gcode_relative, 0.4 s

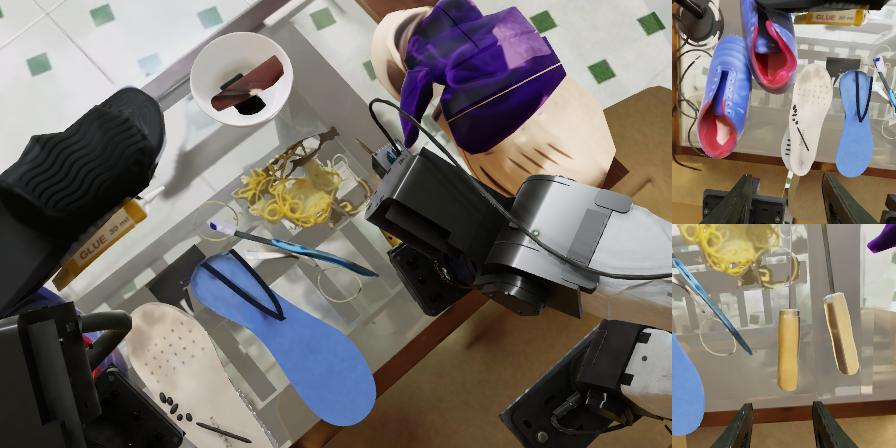R 210 -161 82, 26 1 -97, -8 -100 -3, 44. L 250 144 226, 28 5 -96, 11 -99 -1, 51. Camera 153 4 746, 21 -17 -96, -64 -77 0

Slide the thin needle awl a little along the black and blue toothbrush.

T1 G91 G1 X0.4 Y0.2 Z0.2 A0.0 B0.0 C0.1 S45.0
T2 G91 G1 X0.3 Y-0.2 Z0.3 A0.0 B0.0 C0.0 S51.6
